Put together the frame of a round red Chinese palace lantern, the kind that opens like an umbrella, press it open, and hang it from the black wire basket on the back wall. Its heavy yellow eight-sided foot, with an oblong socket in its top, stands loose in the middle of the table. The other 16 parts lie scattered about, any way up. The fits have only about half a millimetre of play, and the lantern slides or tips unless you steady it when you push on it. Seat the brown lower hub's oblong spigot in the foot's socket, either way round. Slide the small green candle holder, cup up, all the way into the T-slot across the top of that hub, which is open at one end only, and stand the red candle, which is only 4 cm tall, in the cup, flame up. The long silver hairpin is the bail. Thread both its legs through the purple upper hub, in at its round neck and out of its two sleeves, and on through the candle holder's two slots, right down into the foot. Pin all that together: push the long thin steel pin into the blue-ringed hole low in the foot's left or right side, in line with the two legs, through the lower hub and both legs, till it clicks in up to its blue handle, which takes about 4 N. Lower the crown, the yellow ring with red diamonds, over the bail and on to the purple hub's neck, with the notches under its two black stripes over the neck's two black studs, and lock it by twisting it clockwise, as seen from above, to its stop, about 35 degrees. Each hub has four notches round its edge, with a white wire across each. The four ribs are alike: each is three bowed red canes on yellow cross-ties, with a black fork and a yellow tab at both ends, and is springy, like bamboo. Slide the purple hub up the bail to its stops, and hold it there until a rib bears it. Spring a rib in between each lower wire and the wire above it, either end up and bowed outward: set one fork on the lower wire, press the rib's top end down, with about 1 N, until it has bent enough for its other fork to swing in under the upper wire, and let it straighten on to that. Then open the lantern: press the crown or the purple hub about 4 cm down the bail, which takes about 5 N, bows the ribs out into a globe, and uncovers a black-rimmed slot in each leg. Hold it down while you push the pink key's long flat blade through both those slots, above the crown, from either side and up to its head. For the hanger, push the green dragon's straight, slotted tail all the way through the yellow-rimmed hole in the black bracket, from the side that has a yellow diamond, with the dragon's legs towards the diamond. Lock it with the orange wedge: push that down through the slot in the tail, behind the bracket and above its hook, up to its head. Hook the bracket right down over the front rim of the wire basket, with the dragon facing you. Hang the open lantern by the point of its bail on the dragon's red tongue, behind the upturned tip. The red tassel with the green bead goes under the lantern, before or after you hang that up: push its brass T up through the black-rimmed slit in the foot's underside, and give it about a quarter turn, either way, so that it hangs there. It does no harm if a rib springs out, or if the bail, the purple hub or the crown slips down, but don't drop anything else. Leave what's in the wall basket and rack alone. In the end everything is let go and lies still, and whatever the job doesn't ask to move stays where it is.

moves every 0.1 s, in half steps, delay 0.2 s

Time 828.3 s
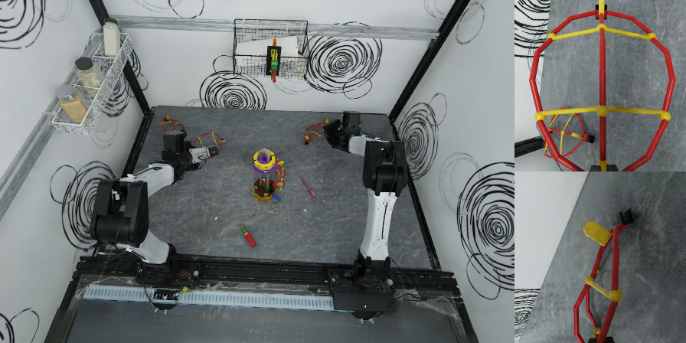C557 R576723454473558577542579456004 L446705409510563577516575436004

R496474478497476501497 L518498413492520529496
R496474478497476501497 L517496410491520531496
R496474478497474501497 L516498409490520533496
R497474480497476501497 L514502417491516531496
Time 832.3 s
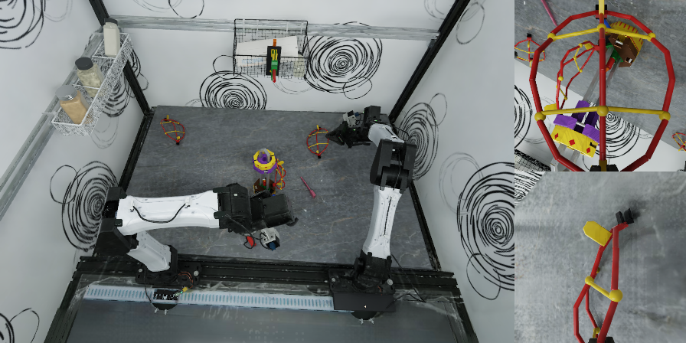C557 R577723445430557543560580491004 L507676344517573567412541478004

L504490488504504513496
L501492489505504512496
L497494492505504512496
L497492494505504512496
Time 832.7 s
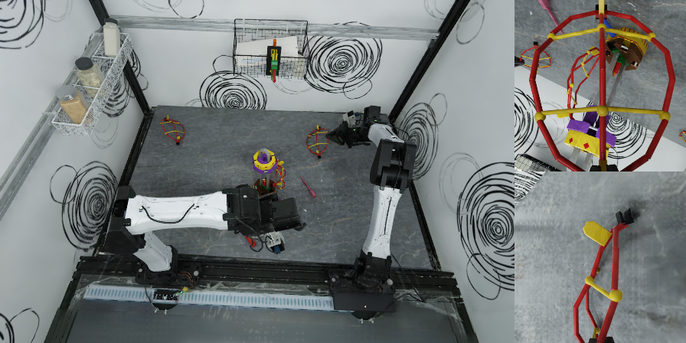C557 R577723445430557543560580491004 L510675342517573566410538481004

L496492495505502512496
L496492495504502509496
L495494497504502509496
L489494499505502507496
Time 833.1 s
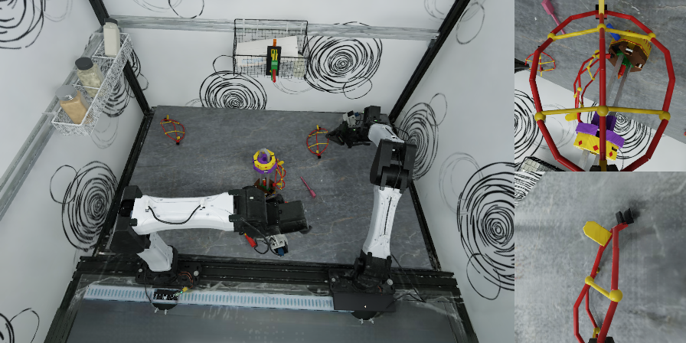C557 R577723445430557543560580491004 L513675341517573566409537482004

L487494500505500507496
L485496499505500507496
L484496501503500506496
L484496501503500506496
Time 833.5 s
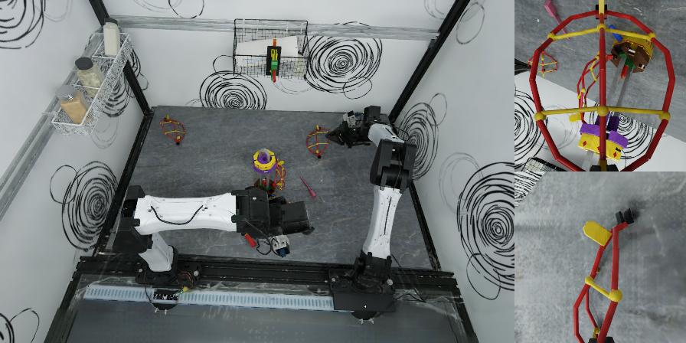C557 R577723445430557543559580491004 L514675341517573566408537483004

L484496501503500506496
L486496502503500506496
L488496501
L493496501
L496496500
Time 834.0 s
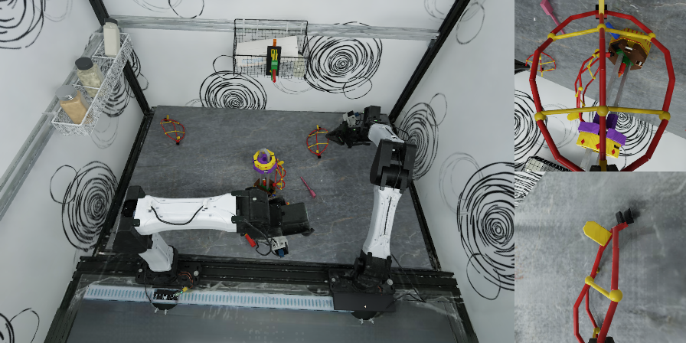C557 R577723445430557543559580491004 L512675341515573567408534484004

L498496499
hold
hold
hold
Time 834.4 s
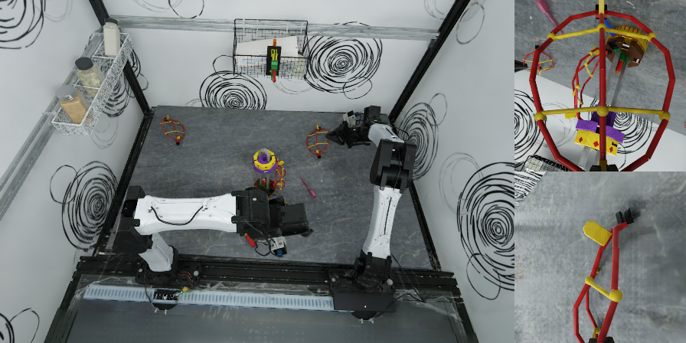C557 R577723445430557543559580491004 L512674341515572567407534484004

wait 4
R500500500501500498537
R502500501501500498537
R502500501501500498525
hold
hold
hold
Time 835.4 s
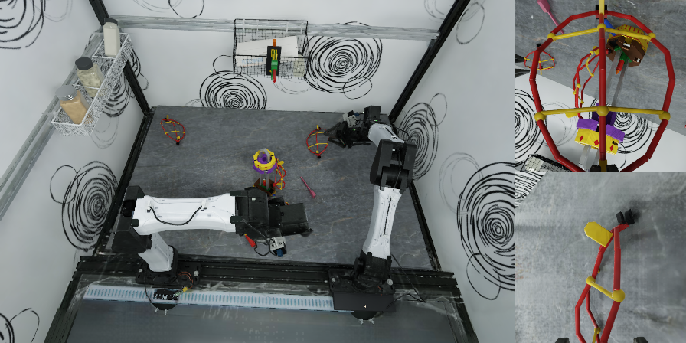C557 R577723445430557543559580491039 L512674341515572567407534484004

R508494488498498499500 L504506518504506509496
R515490476497498501500 L507510535510512521496
R529476457490504506500 L504522561511510531496
R544460442483510511500 L504534583512506538496
R542450436482512513500 L505540581512502538496
R534434430481514515500 L509544574509504534496
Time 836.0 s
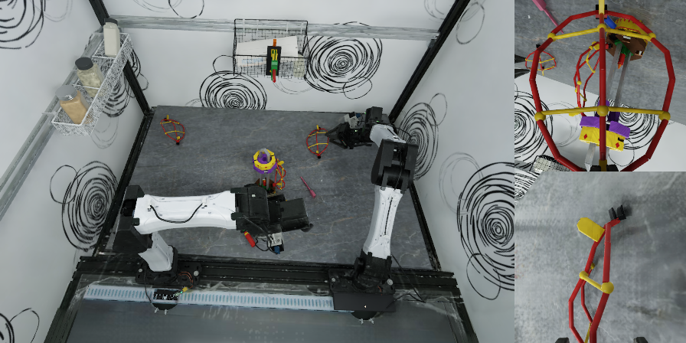C557 R580724441430558542558580487039 L511675347511571569404526489004

R522430419477516518500 L509540570508504531496
R514438417474516520500 L508536567509504527496
R505444412467520524500 L508538563507502522496
R498448409464524526500 L513536554503502515496
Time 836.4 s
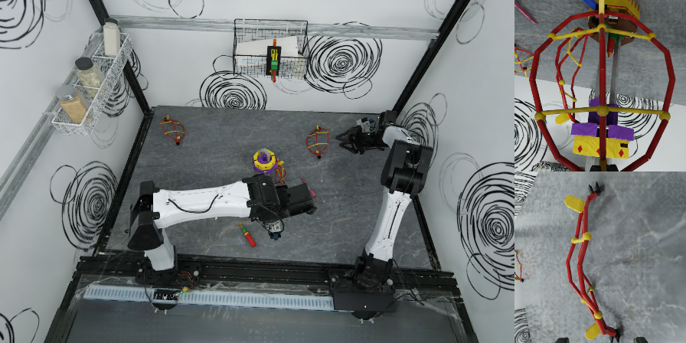C557 R587717432430557543552582475039 L511680357501569572401511490004

R489452400461524527500 L508534545503502511496
R483448399464524526500 L506538541502502510496
R482448409467522524500 L502538535500500509496
R476452407465522525500 L494542529499498511496
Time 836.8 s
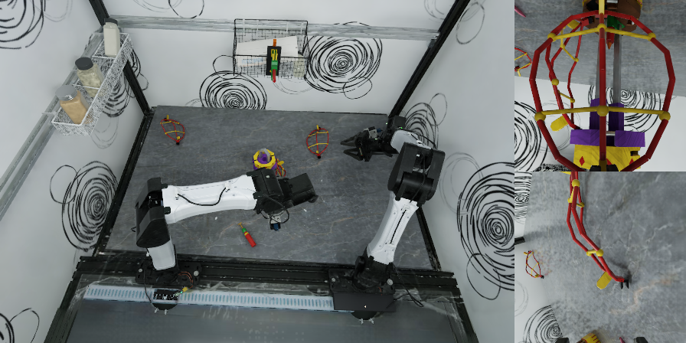C557 R587712419429556542539581457039 L513681364500568573401509491004

R474456407462524525500 L488544523498496512496
R474466419466520523500 L486544518497498514496
R471466417468520522500 L490540515496498512496
R467466415471518521500 L492536512496498512496
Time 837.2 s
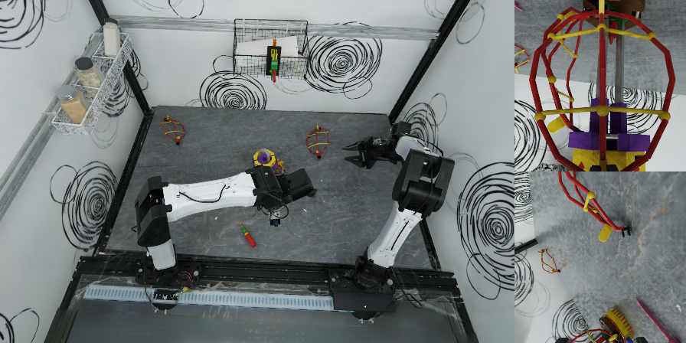C557 R584706408428556541527577442039 L512682366498567574401509490004

R462464404469520520500 L495534509497498510496
R471464422476516517500 L495536509497498510496
R466466422476516517500 L495534509497498510496
R459472418473516518500 L495530506497498510496
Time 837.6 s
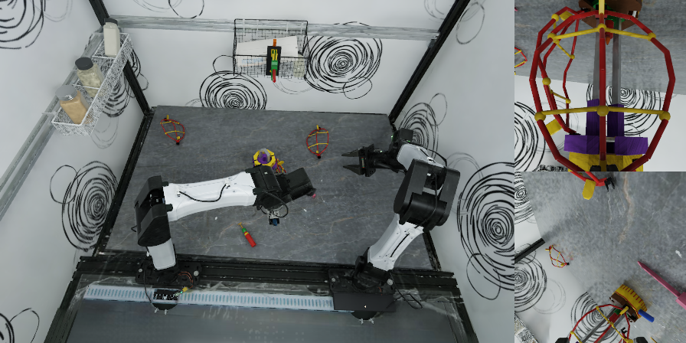C557 R580702397427555541516572432039 L512683367498568574401508490004

R450474404469518520500 L495518504499500506496
R457474422473516518500 L499506502
R451476425475514518500
R444480421473514518500
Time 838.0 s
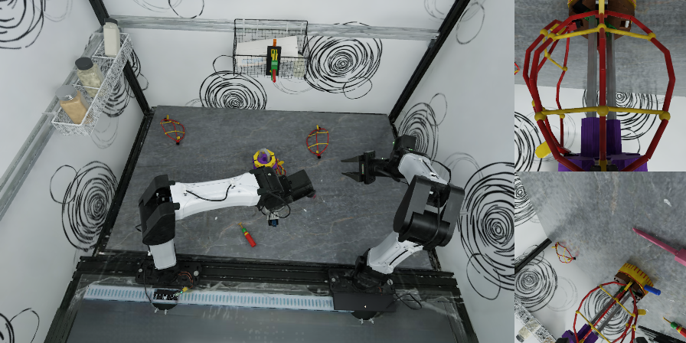C557 R576697386428554542506566425039 L511687368494568573401503489004

R436482411470514518500
R447482428477512515500
R452486437477512513500
R456496441476512512500
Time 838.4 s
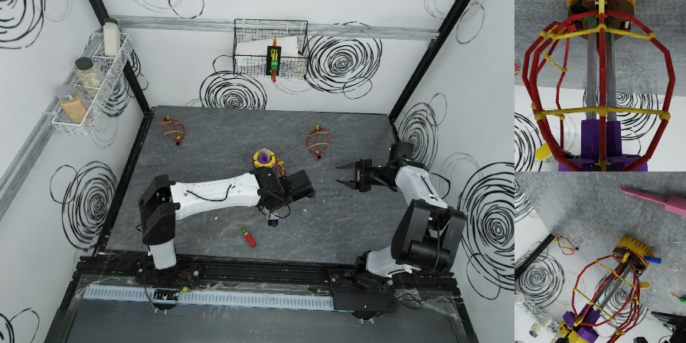C557 R568692376426553542498560420039 L511687368495568573401503489004

R456500441477512510500
R463498449482512509500
R472502458484512505500
R479508467485510503500
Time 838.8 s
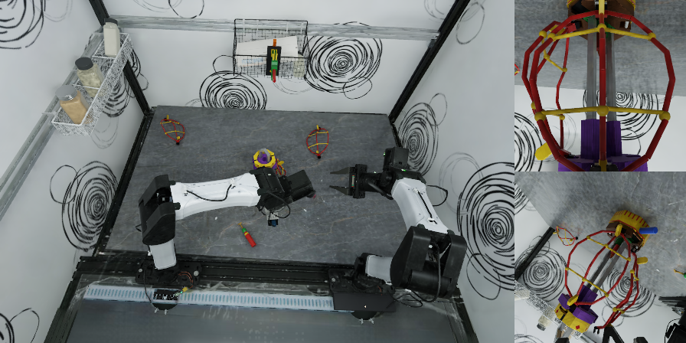C557 R561689369424551541492554417039 L511687368494568573401503489004

R488512476486508502500
R491514478488508501500
R490514477489506499500
R487514473492506498500
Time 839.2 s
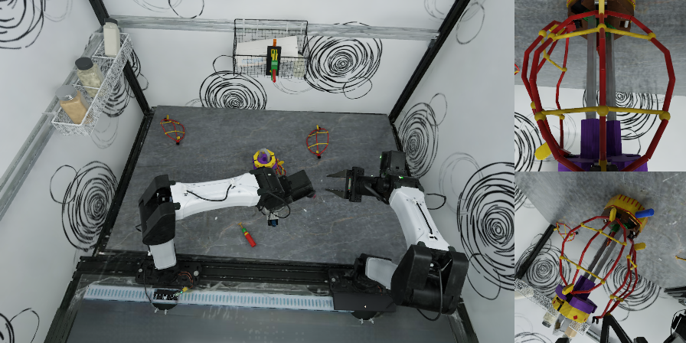C557 R558688366424551541488551415039 L511687368494568573401503489004

R488512476492504498500
R491514478495504497500
R493514478
R496516482
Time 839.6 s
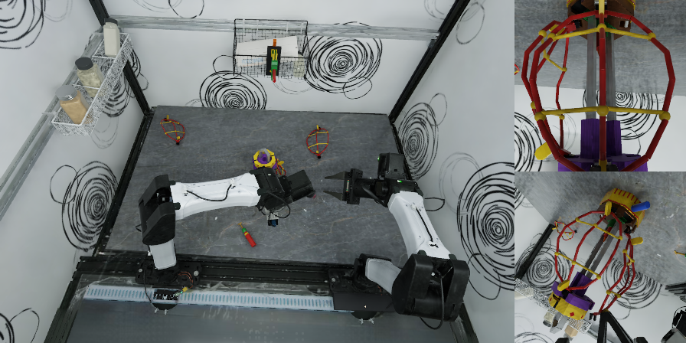C557 R556687364424551541487550414039 L511687368494568573401503489004

R498516486
R499518488
R499518488
R500518487
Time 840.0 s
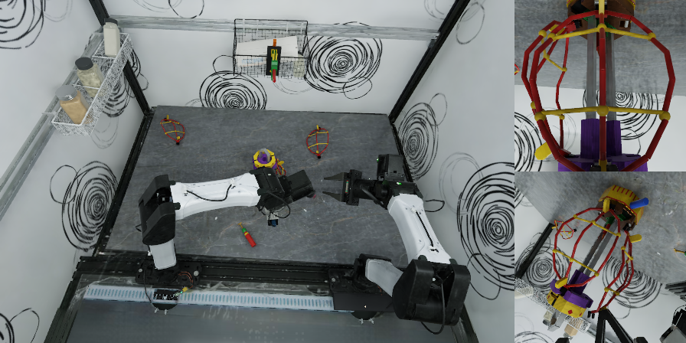C557 R556687363424550541487550414039 L511687368494568573401503489004

R501514489
R503508495
R501504498
hold
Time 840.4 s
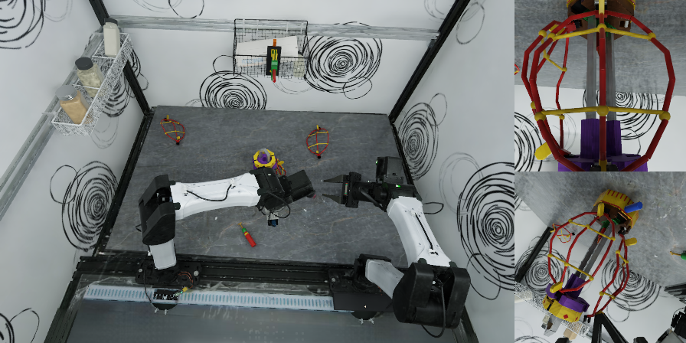C557 R556689362425552541487549414039 L511687368494568573401503489004

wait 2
L500502500
L500504500
L501508498
L501510498
L500514500
L498516499
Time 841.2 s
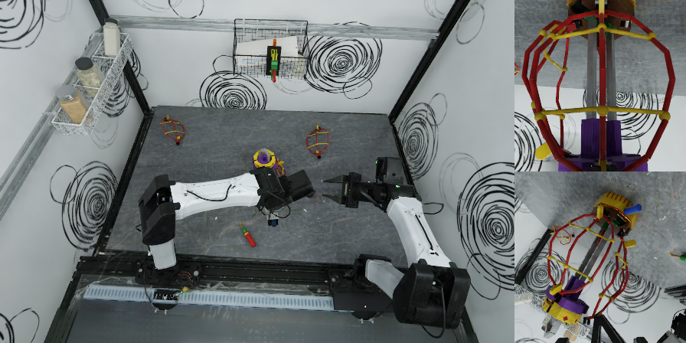C557 R556689362426553541487549414039 L511687368495568573401504489004

L496520498
L496520498
L498516499
L499512497
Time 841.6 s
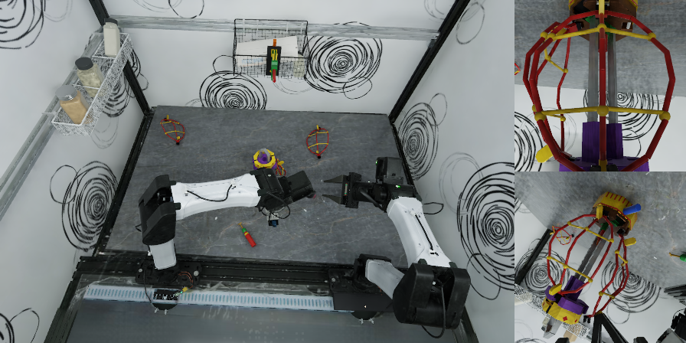C557 R556689362426553541487548414039 L511688368495568573401504489004

L499510497
L499510497
L499510497
L499510497
L499510497
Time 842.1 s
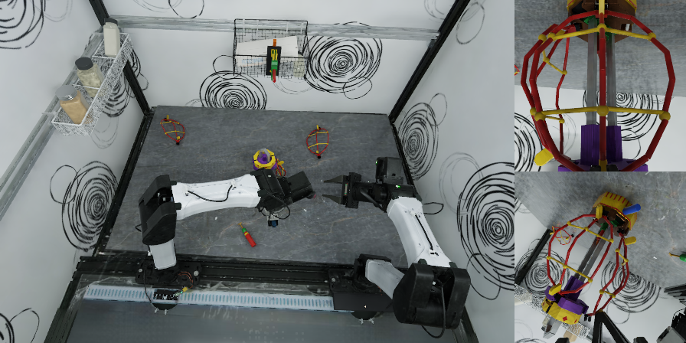C557 R556689362426553541487548413039 L511688368495568573401504489004

L501508498
L501506498
hold
hold
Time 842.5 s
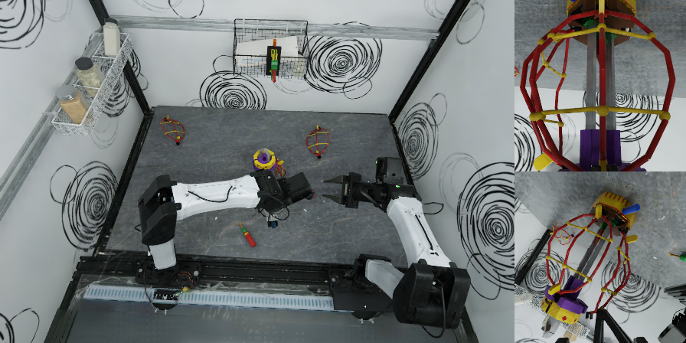C557 R556689362426553541487548413039 L511689368495568573401504489004

L502510496496502500496
L505518494492504498496
L502524488482504500496
L499528484475506501496
L499528484470506500496
L500524487469504500496
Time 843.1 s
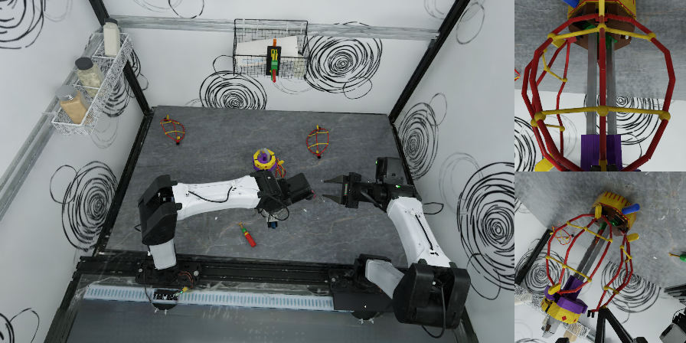C557 R556689362426553541487548413039 L511691367496570571401504490004

L502520488470504500496
L503518490470504500496
L502518492470506502496
L501520494471506503496
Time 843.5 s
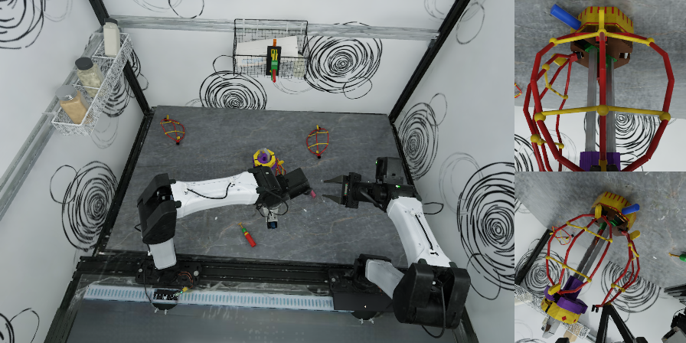C557 R556689362425553541487548413039 L511693366497578563401505490004

L500516496471506503496
L499512497473506504496
L499510502476504503496
L499508502478504502496
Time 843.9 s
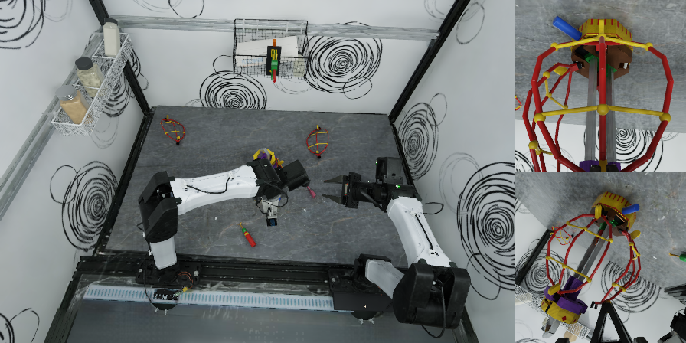C557 R556689362425553541487548413039 L511693368499583556401505490004

L499508502480504503496
L498508504482504504496
L500506504483502502496
L499506506485502503496
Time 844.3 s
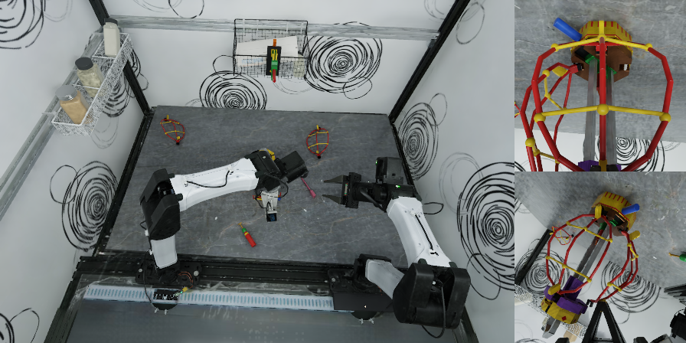C557 R556689362425553541487548413039 L510692370499586551401505490004

L502504505488500501496
L503502506493500501496
L504504502493500501496
L503504499493500501496
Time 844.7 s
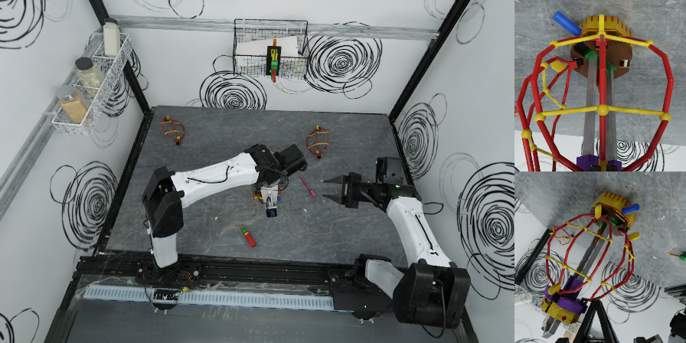C557 R556689362425553541487548413039 L510692372499587549401505489004

L503506499493502501496
L504506497493502501496
L504506497493502501496
L504506497493502501496
L504506497493500501496
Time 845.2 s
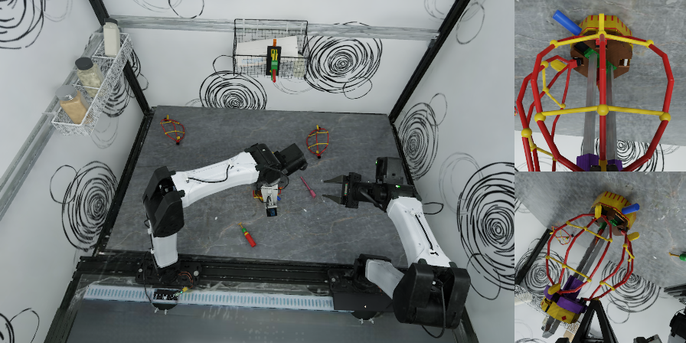C557 R556689362425553541487548413039 L510692372499587549401505489004

L502506496
L503504495
L502502496
hold
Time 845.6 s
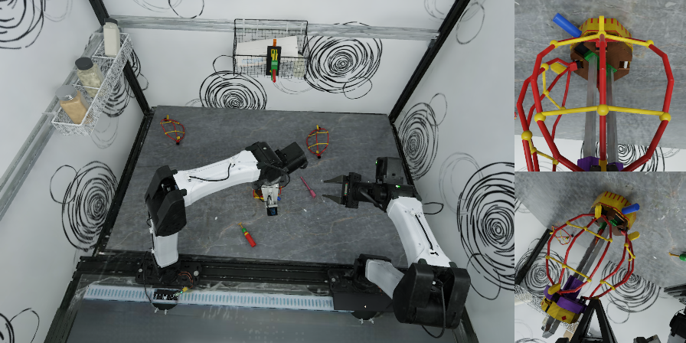C557 R556689362425553541487548413039 L511692372498589547401504489004

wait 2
L500498500
L500494500
L500492500
L500490500
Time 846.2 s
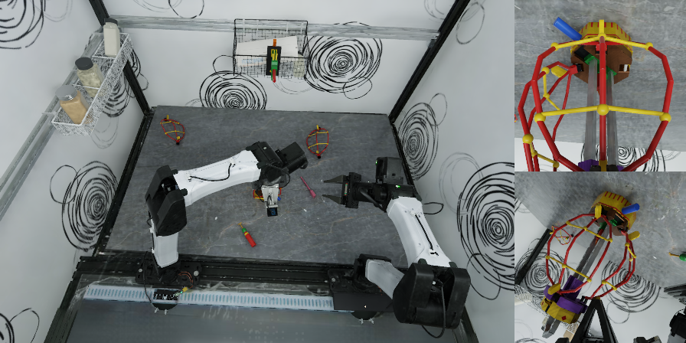C557 R556689362425553541487548413039 L511692372498589546401504489004

L500490500
L500492500
L500494500
L500496500
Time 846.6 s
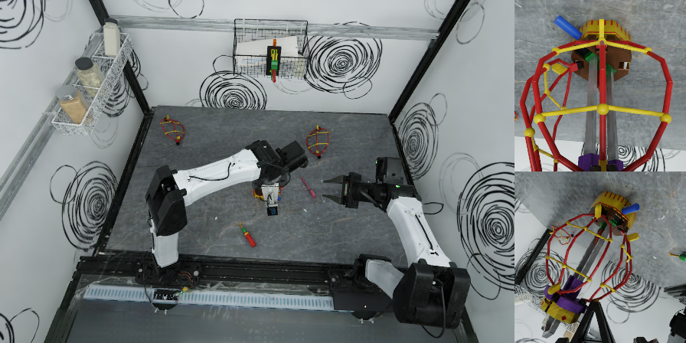C557 R556689362425553541487548413039 L511691372498589546401504489004

hold
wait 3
L500496500
L500492500
L500494500
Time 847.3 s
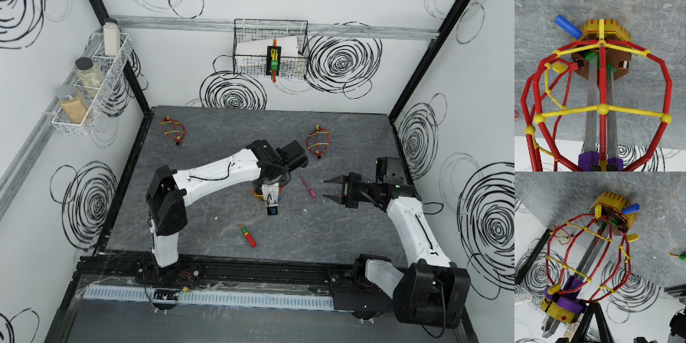C557 R556689362425553541487548413039 L511691372498589546401504489004

L500496500
L500498500502500501526
L500498500503500499526
L500498500503500499519
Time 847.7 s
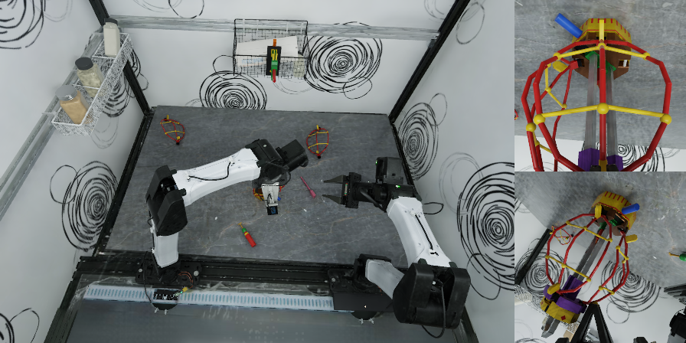C557 R556689362425553541487548413039 L511690372498589546401504489011

hold
hold
hold
hold
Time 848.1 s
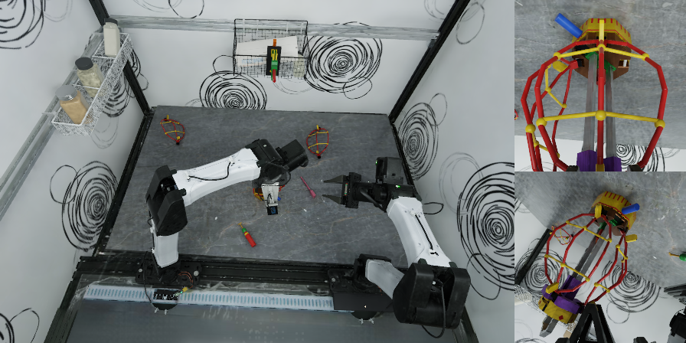C557 R556689362425553541487548413039 L511690372498589546401504489029

hold
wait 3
L499496502
L500496500
L500496500
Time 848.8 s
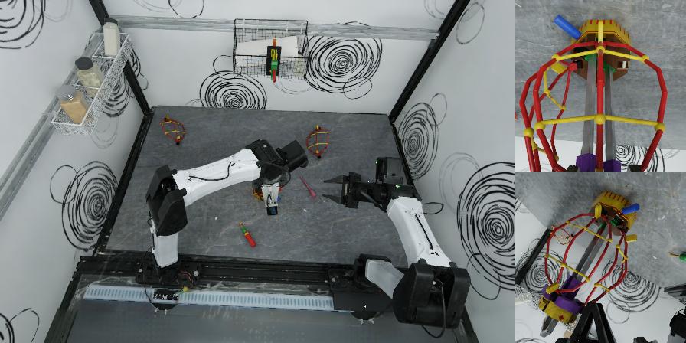C557 R556689362425553541487548413039 L511691372498589546401504489029

L500496500
L497496501
L497496501
L498496499
L500496500
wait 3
L489498490497496505500
L478498482495492509500
L479478471498488504500
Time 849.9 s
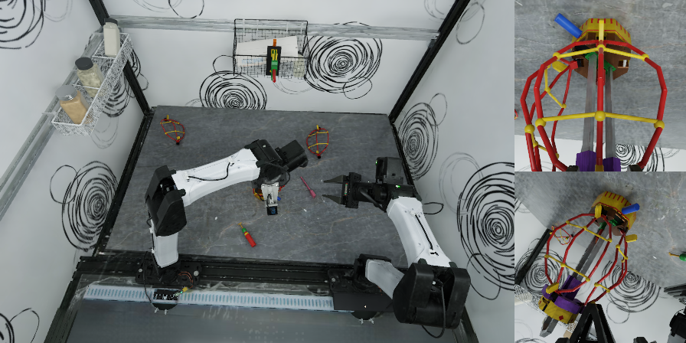C557 R556689362425553541487548413039 L510690372498589546401504488029

L484458462503486499500
L488430476509482487500
L485408494515476476500
L482420509514478478500
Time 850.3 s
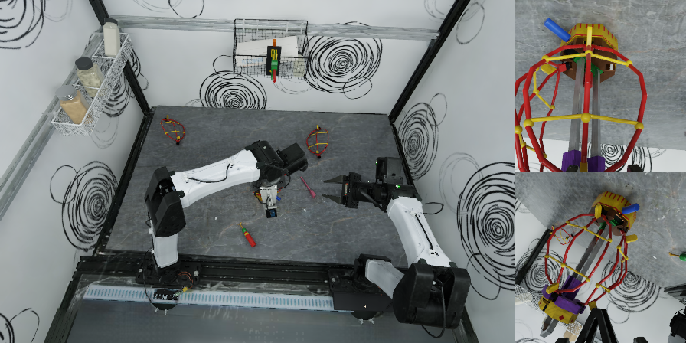C557 R556689362425553541487548413039 L508687367495589546402504483029

L476424519515474476500
L470430532515470476500
L473446531512474481500
L470438536515470476500
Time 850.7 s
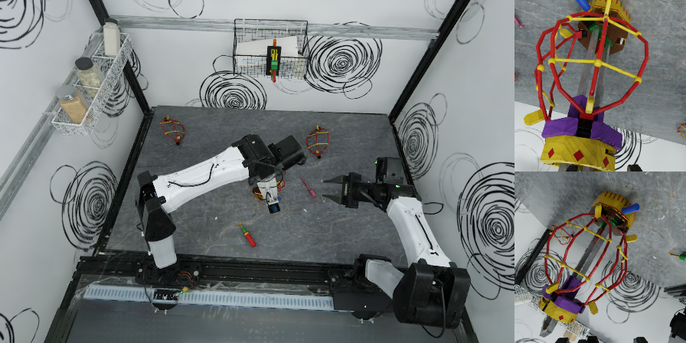C557 R556689362425553541487548413039 L506675369501585553406519473029

L469434538517468471500
L464428544520464465500
L463424550522460462500
L466428552524460458500
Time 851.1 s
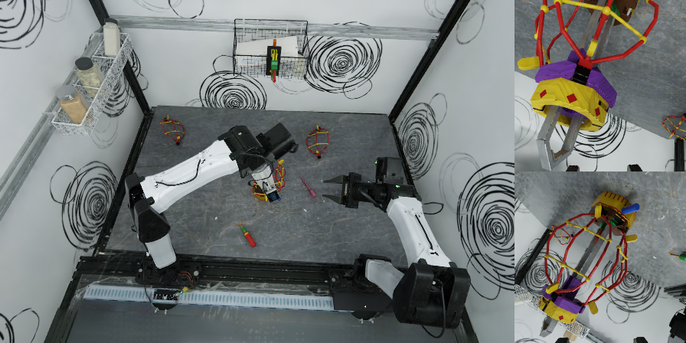C557 R556689362425553541487548413039 L501667374502581559413531461029

L470434554525460457500
R512512508497510487535 L470446554525460457500
R524522515492520476535 L468454553527458457500
R513512518498520461520 L467466555524458458500
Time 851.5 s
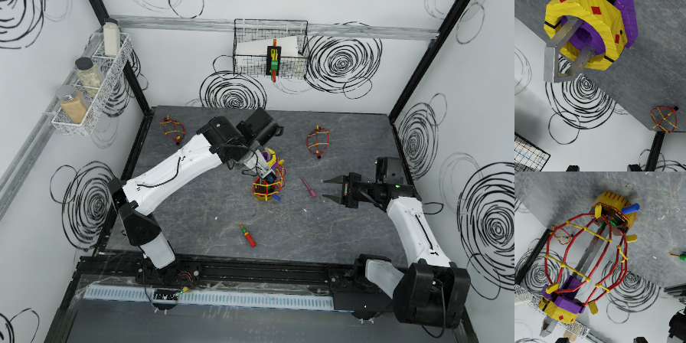C557 R556690362426553541487548413054 L494657381504573568430551450029

R499494515508518450500 L467470555524458458500
R485468517520510445500 L466474557525458457500
R483452520525510443500 L464476556527458456500
R485452524525510443500 L464480556527458456500
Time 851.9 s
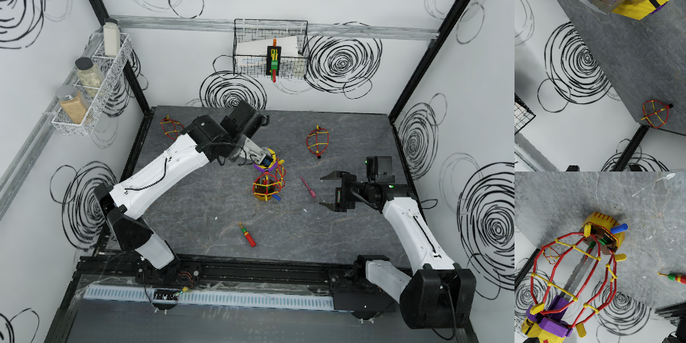C557 R551691361437566541497551414074 L487654387501566575451566443029

R484458521523510442500 L463482558530458455500
R488464523523510442500 L462486559530458455500
R490466524524510440500 L461488558530456455500
R492466525526510441500 L461488558531456453500
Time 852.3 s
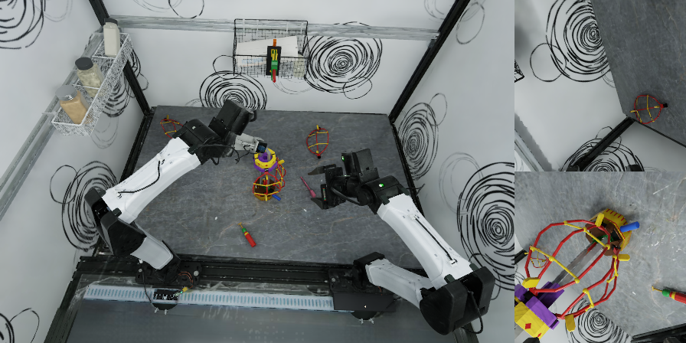C557 R542684361451574545518560422074 L479655393495559581475578442029

R491464527526508441500 L460490556531456453500
R493464530529508440500 L458494555531458453500
R493464530529508440500 L459494553531458453500
R496464529530506439500 L459496553533458454500
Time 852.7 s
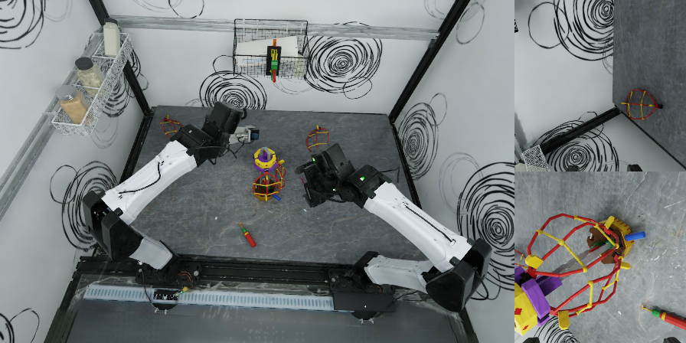C557 R534680362468580551538560430074 L471658400487552584501585448029

R498464530530504439500 L459496553533458454500
R500464531531504440500 L456502554533458454500
R500464530531502440500 L456506554532458456500
R499462529531502440500 L457518557532458456500
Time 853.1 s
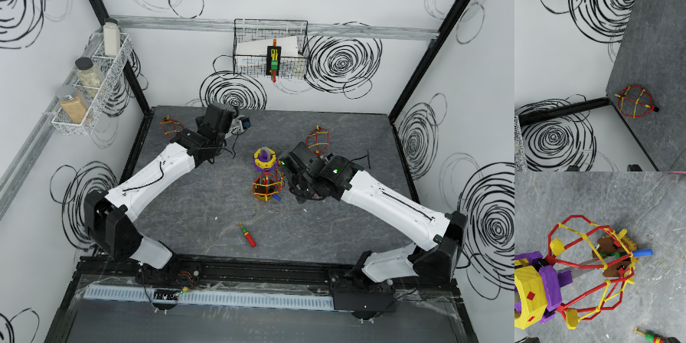C557 R526676364485580558557555438074 L464661406478546586526588460029

R498460530531500440500 L459528558531458458500
R497460532532500438500 L460540560531458458500
R497460532532500438500 L460544560531458458500
R496460534534498439500 L459548558531458458500
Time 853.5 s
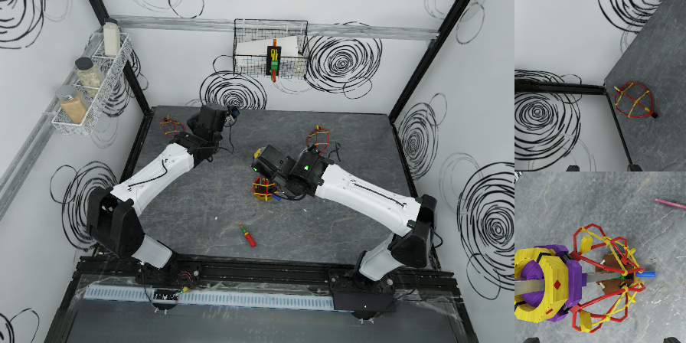C557 R520674367501576565572545447074 L456666412468541585548584477029

R496460534534498439500 L457552557533458458500
R496462534533498441500 L458560555530460459500
R494464533534498443500 L459566553528462463500
R500466530529498452500 L468554544526470468500
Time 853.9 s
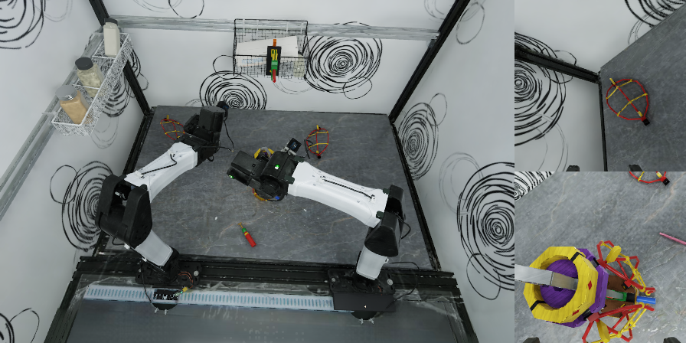C557 R513672370515566573584531455074 L449675418458540582565576497029

R501470528527498456500 L468558540523472473494
R499470529527498457500 L469564538520472474494
R493474530528498458500 L465576541519472476500
R496476525524498463500 L469568534514476482500
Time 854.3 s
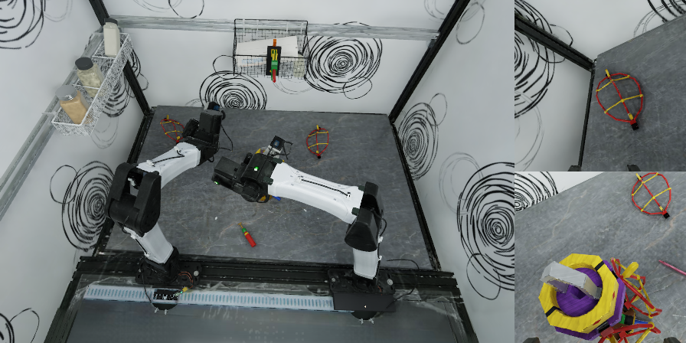C557 R510672373523557579589519460074 L444685423452539578574566512024

R501480525521498468500 L470570532514476482500
R501480528520500474500 L470568532515476483500
R501482532521500477500 L466578534516474481500
R500484531519500481500 L472568528513478484500
